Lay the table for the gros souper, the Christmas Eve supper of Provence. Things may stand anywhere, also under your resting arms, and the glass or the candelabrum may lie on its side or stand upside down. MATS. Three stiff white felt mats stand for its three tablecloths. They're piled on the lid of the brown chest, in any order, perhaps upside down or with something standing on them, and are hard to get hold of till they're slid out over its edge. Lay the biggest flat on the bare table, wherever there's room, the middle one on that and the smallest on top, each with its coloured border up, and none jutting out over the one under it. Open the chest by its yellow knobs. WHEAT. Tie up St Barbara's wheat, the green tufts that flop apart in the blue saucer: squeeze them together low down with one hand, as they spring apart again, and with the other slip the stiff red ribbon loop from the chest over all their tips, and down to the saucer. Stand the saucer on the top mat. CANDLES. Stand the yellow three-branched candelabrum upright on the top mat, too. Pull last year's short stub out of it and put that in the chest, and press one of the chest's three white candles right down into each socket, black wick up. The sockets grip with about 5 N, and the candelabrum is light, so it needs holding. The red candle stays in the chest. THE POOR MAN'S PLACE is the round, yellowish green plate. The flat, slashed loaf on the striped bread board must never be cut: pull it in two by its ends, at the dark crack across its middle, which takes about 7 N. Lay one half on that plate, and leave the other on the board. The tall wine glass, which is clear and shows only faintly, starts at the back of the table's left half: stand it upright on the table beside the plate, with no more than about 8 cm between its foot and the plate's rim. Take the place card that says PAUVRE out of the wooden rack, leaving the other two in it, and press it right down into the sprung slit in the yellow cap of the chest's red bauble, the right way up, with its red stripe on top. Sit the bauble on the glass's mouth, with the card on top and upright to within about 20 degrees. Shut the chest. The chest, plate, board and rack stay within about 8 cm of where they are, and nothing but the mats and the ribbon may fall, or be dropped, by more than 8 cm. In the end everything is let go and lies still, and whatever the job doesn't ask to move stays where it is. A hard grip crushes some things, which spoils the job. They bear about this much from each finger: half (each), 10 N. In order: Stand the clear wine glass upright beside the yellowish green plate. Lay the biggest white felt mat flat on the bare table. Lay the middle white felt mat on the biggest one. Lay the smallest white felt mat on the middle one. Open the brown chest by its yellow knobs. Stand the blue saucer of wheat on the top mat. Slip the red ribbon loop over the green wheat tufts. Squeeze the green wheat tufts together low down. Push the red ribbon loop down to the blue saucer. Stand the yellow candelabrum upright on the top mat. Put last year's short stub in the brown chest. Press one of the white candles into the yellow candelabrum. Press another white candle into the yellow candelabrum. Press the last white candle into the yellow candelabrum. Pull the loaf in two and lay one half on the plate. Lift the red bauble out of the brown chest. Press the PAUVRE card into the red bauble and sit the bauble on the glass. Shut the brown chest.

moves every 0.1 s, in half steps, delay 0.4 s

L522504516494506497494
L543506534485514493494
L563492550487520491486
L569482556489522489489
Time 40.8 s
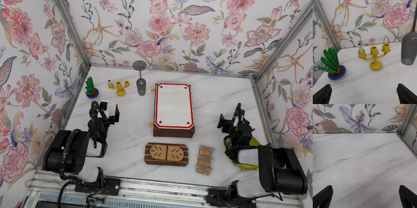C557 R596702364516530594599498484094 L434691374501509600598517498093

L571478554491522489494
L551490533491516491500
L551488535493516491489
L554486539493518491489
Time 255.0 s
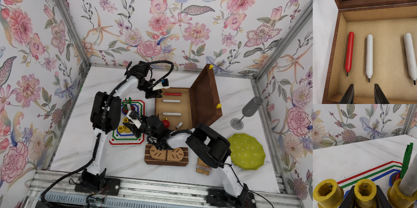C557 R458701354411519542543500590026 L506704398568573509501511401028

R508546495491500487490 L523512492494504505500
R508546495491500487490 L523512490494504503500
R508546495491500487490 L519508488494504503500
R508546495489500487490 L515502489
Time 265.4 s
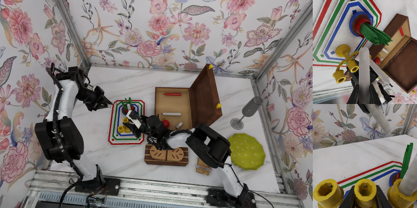C557 R458701354411519542543500590026 L442679364559579515559444559014

R508546495489500487490 L537472466455462472490
R508546495491500487490 L543472468453462472490
R508546495491500487490 L547474468453464472490
R508546495491500487490 L553474467455468472490
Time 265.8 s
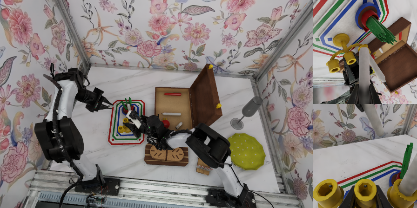C557 R458701354411519542543500590026 L444678361563577512541454579014

R508546495491500487490 L555476467455470474490
R508546495489500487490 L555478469456472476490
R508546495489500487490 L554480473460472478490
R508546495491500487490 L548480478464474479490
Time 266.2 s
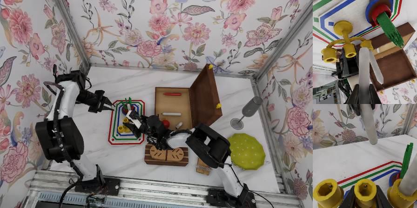C557 R458701354411519542543500590026 L446679360566574509525467591014

R508546495491500487490 L539480482470478481490
R508546495491500487490 L531478487480482482490
R508546495489500487490 L525482488484486483490
R508546495489500487490 L523486486487488485490
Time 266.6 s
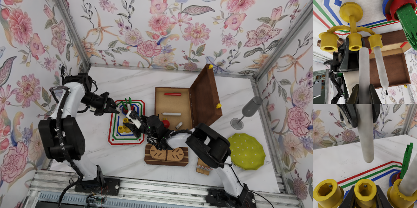C557 R458701354411519542543500590026 L454681356571571501511487599014

R508546495491500487490 L521482488491490487490
R508546495491500487490 L519482488493492487490
R508546495491500487490 L517482488495494488490
R508546495489500487490 L515482487497496490490
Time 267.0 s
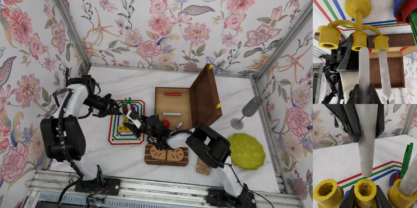C557 R458701354411519542543500590026 L456684355572569500504496600014

R508546495489500487490 L513482487497498492490
R508546495491500487490 L511482487495498492490
R508546495491500487490 L511482487495498492490
R508546495491500487490 L511482487495498492490
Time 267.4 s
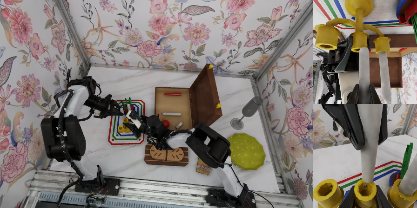C557 R458701354411519542543500590026 L457684355574567501501498600014

R508546495489500487490 L511482487495498494490
R508546495489500487490 L511482487495498494490
R508546495491500487490 L509484487495498494490
R508546495491500487490 L507484489497498494490
R508546495491500487490 L503486492
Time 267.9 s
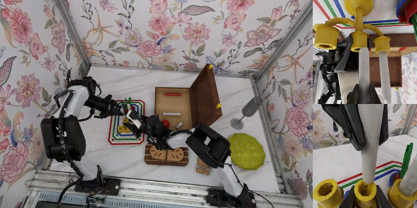C557 R458701354411519542543500590026 L457684355574567501501497600014

R508546495489500487490 L502490496
R508546495489500487490 L502494498
R508546495489500487490
R508546495491500487490
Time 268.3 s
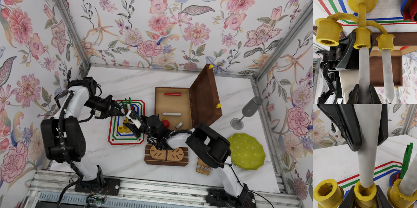C557 R458701354411519542543500590026 L458683354575566500500499600014

R508546495491500487490
R508546495491500487490
R508546495491500487490
R508546495489500487490 L500504502
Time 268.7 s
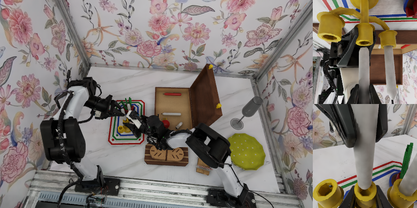C557 R458701354411519542543500590026 L459682353576565500500500600014

R508546495489500487490 L500506502498500500490
R508546495489500487490 L500512504496500500490
R508546495491500487490 L500516504494500501490
R508546495491500487490 L501520506492500501490
R508546495491500487490 L501526506490500499490
R508546495491500487490 L501526506490502499490
R508546495489500487490 L501526506490502499490
R508546495489500487490 L500520504494502501490
R508546495489500487490 L500516504
R508546495491500487490 L500514504
R508546495491500487490 L500514504
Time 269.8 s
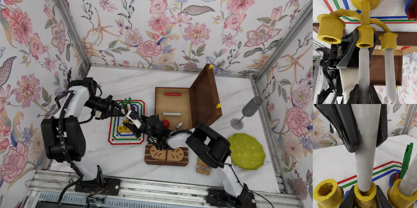C557 R458701354411519542543500590026 L459684354577564499500502600014

R508546495491500487490 L500514504
R508546495491500487490 L500510502
R508546495489500487490 L500504502
R508546495489500487490
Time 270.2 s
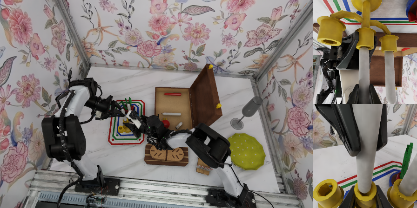C557 R458701354411519542543500590026 L459685354577564498500504600014

R508546495489500487490
R508546495491500487490 L498510500
R508546495491500487490 L498516498502500504490
R508546495491500487490 L496522496504500504490
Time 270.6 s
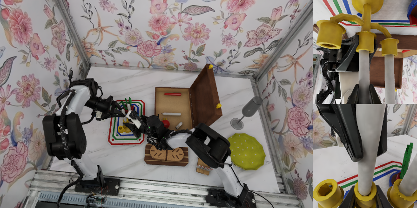C557 R458701354411519542543500590026 L459686354577564497500505600014

R508546495491500487490 L496524496505500506490
R508546495489500487490 L493522495507500505490
R508546495489500487490 L493522495505500508490
R508546495489500487490 L493520495507500507490
R508546495491500487490 L491520495505500510490
R508546495491500487490 L491520495505500508490
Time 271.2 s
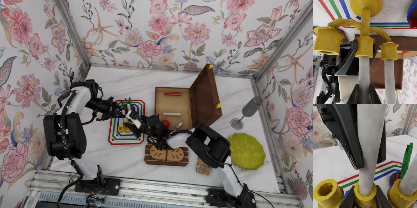C557 R458701354411519542543500590026 L459688354577564497500504600014

R508546495491500487490 L491520495503500508490
R510546495491500487490 L492520497503500508490
R508546495489500487490 L492520497501500508490
R508546495489500487490 L492520497501500508490
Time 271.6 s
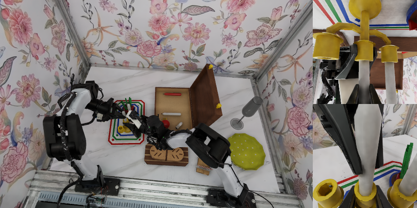C557 R458701354411519542543500590026 L459689354577564499500502600014

R508546495489500487490 L492520497501500508490
R508546495491500487490 L492520497501500508490
R508546495491500487490 L492520497501500508490
R508546495491500487490 L492520497501500508490
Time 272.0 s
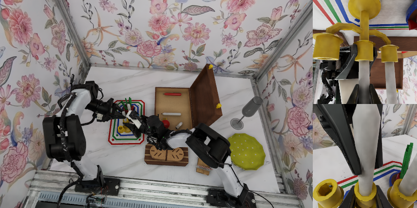C557 R458701354411519542543500590026 L459689354577564499500501600014

R508546495491500487490 L492520497501500508490
R508546495489500487490 L492520497501500508490
R508546495489500487490 L492520497501500508490
R510546495489500487490 L494514499501500506490
R508546495491500487490 L496508498500502502490
R508546495491500487490 L498504498
R508546495491500487490 L498502500498500500490
R508546495491500487490 L498502500498500500514
R508546495489500487490 L498502500498500500510
R508546495489500487490 L498502500498500500507
R508546495489500487490
R508546495491500487490
R508546495491500487490
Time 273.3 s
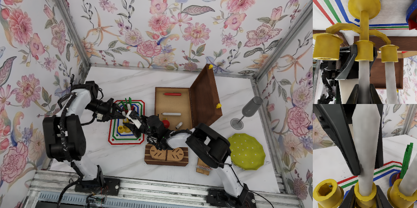C557 R458701354411519542543500590026 L459689354577564499500500600015

R508546495491500487490 L493492493498502500506
R508546495491500487490 L491486487496504500506
R508546495489500487490 L475470486
R508546495489500487490 L463458485
R508546495489500487490 L449454497504506502500
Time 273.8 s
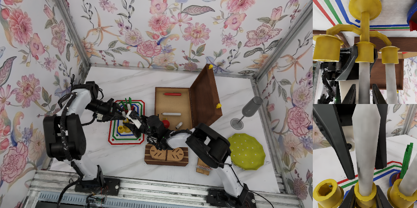C557 R458701354411519542543500590026 L459690354577564499501501600024

R508546495491500487490 L448458503510510503500
R508546495491500487490 L461478512520520504500
R508546495491500487490 L473496516528528503500
R508546495489500487490 L486508519535532505500
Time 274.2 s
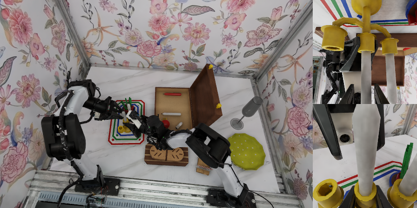C557 R458701354411519542543500590026 L456684353577564498503500600028

R508546495489500487490 L490512523539534505500
R508546495491500487490 L494512527541536504500
R508546495491500487490 L499510532543538506500
R508546495491500487490 L503510536543538506500
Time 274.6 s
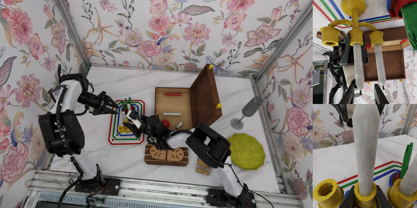C557 R458701354411519542543500590026 L451680357577564499511488599028

R508546495489500487490 L509508535543538506500
R508546495489500487490 L515504537543538506500
R508546495489500487490 L516504539545538506500
R508546495491500487490 L520502540545538506500
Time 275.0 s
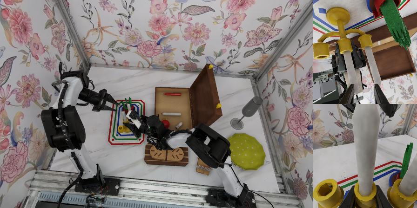C557 R458701354411519542543500590026 L451681362577564498527471592028

R508546495491500487490 L524502542545538508500
R508546495491500487490 L528502542545538508500
R508546495491500487490 L530500541547538508500
R508546495489500487490 L532502541547538508500
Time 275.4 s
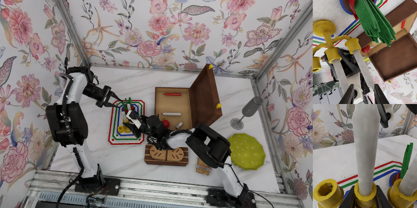C557 R458701354411519542543500590026 L453681367576565497541456580028

R508546495489500487490 L534502543547538508500
R508546495489500487490 L536504543547538508500
R508546495491500487490 L538504543547540508500
R508546495491500487490 L540506541547540508500
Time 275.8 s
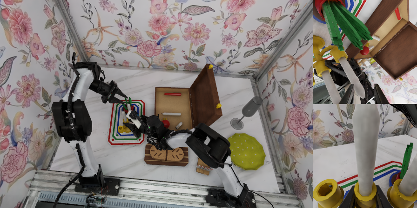C557 R458701354411519542543500590026 L460680373574567495556442558028

R508546495491500487490 L542508540549540508500
R508546495489500487490 L543510536549540508500
R508546495489500487490 L543512536549540508500
R508546495489500487490 L543514536549540508500
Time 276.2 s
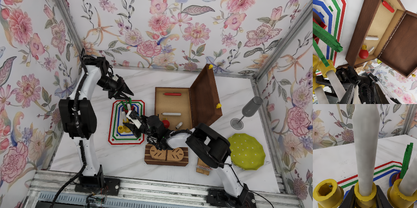C557 R458701354411519542543500590026 L466679377572569495565434538028

R508546495491500487490 L543516534551540507500
R508546495491500487490 L543518532551540507500
R508546495491500487490 L543518532551542507500
R508546495491500487490 L543522532551542507500
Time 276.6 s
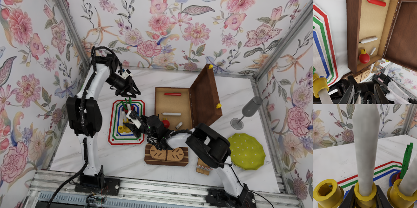C557 R458701354411519542543500590026 L476680381570571493572431507028

R508546495489500487490 L541524532553542507500
R508546495489500487490 L541526526553542507500
R508546495489500487490 L540528524551542507500
R508546495491500487490 L538534521549544508500
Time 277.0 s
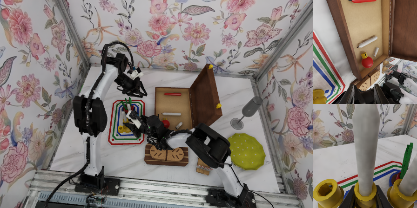C557 R458701354411519542543500590026 L483683381567574492572433481028

R508546495491500487490 L536538521549544508500
R508546495491500487490 L534544519547544508500
R508546495489500487490 L534546517547544508500
R508546495489500487490 L534544515547544508500
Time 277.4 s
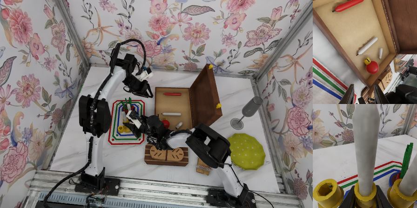C557 R458701354411519542543500590026 L491685382564577492566441453028

R508546495491500487490 L534542515549544506500
R508546495491500487490 L532542515549544506500
R508546495491500487490 L532540515549544506500
R508546495489500487490 L529536513547544506500
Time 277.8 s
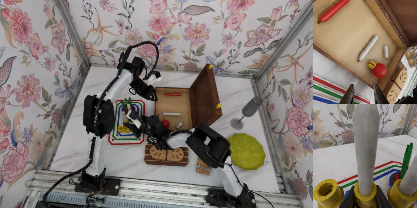C557 R458701354411519542543500590026 L497691381560580492554452431028

R508546495489500487490 L529536511547544504500
R508546495489500487490 L527538508543542504500
R508546495491500487490 L524536504539538505500
R508546495491500487490 L519522510532528501500
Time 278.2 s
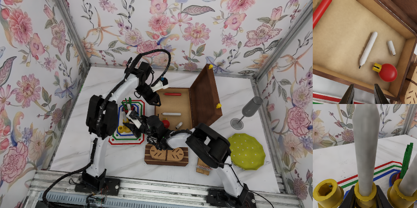C557 R458701354411519542543500590026 L502697378556582492538466414028

R508546495491500487490 L517518514530526501500
R508546495489500487490 L516516517530524501500
R508546495489500487490 L515518515528522501500
R508546495491500487490 L515520511526520502500
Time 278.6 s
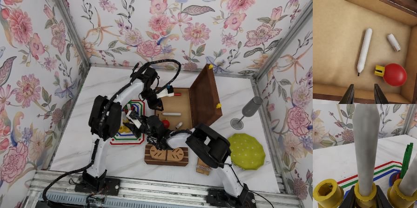C557 R458701354411519542543500590026 L506703375552585491520478405028

R508546495491500487490 L509514513522514500500
R508546495491500487490 L510512517522514500500
R508546495489500487490 L510510517524514500500
R508546495489500487490 L513512515524516500500
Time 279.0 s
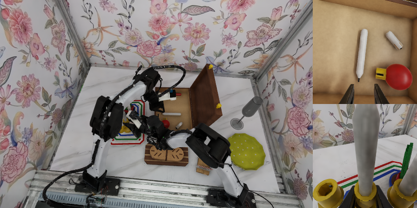C557 R458701354411519542543500590026 L508706374551586492509485401028

R508546495489500487490 L511510513520514500500
R508546495491500487490 L510504517520510498500
R508546495491500487490 L506500520516506499500
R508546495491500487490 L504500520514502499500
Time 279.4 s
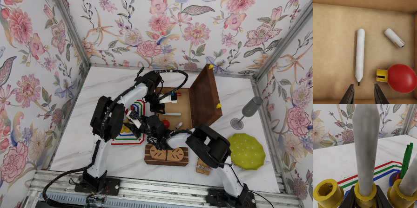C557 R458701354411519542543500590026 L509708373550586492502490400028

R508546495489500487490 L506500518514502499500
R508546495489500487490 L506500518512500499500
R508546495491500487490 L503500516510500499500
R508546495491500487490 L503496512508500497500
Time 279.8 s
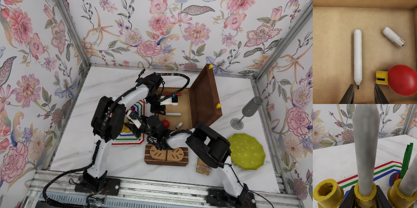C557 R458701354411519542543500590026 L510709372549587493497493400028

R508546495491500487490 L503496506
R508546495489500487490 L500496502
R508546495489500487490 L500492502
R508546495489500487490 L500490500
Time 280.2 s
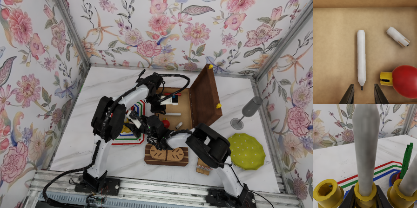C557 R458701354411519542543500590026 L510709374549587496496497400028

R508546495491500487490 L500490500
R508546495491500487490 L500492500
R508546495491500487490 L500492500
R508546495489500487490 L500492500
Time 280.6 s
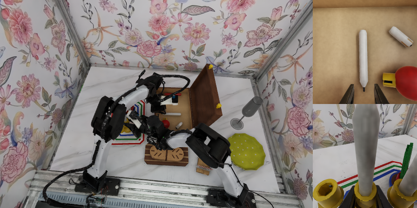C557 R458701354411519542543500590026 L510710375550587497496499400028

R508546495489500487490 L500492500
R508546495489500487490 L500492500
R508546495491500487490 L500492500
R507546493491500487490 L500492500
R508546495491500487490 L500496500
R508546495489500487490
R508546495489500487490
R508546495491500487490
R508546495491500487490 L508514499
R508546495491500487490 L514528499
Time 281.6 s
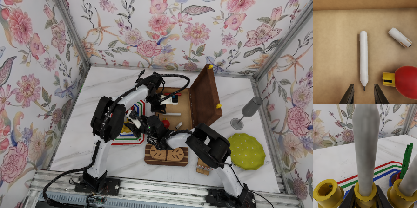C557 R458701354411519542543500590026 L511709375550587498496499400028

R508546495489500487490 L520538498
R508546495489500487490 L524546498
R508546495489500487490 L522550498
R508546495491500487490 L518552500
R508546495491500487490 L512556501494496505500
R508546495491500487490 L510560499492496505500
R508546495489500487490 L510560499492496505500
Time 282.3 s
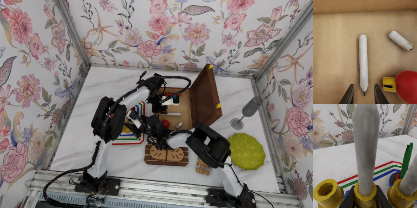C557 R458701354411519542543500590026 L513710374551586499495502400028

R508546495489500487490 L510562497493498507500
R508546495491500487490 L508560497493498507500
R508546495491500487490 L506554497493498507500
R508546495491500487490 L504550500493496507500
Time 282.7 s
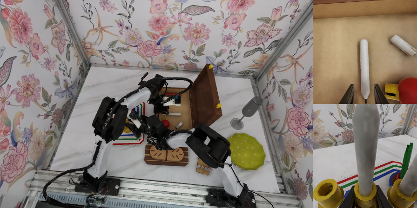C557 R458701354411519542543500590026 L515711375552585500495503400028

R508546495489500487490 L502546500494496505500
R508546495489500487490 L502544500494496505500
R508546495489500487490 L502544500494498505500
R508546495491500487490 L500542498495498507500
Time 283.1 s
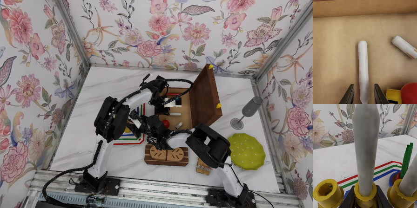C557 R458701354411519542543500590026 L516713374552585499495502400028

R508546495491500487490 L500538498495498507500
R508546495491500487490 L500522498
R508546495489500487490 L500506500
R508546495489500487490
